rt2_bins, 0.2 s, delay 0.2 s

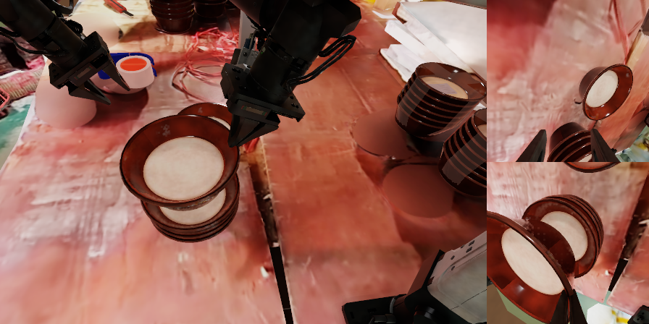R 235 -53 203, -7 41 -91, 7 -91 -41, 2. L 422 158 156, 14 -42 -90, 32 -84 44, 43. Camera -16 -14 465, 62 -13 -78, -13 -99 7

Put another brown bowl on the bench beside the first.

0 129 127 134 128 128 127 255 128 128 128 128 128 128 138
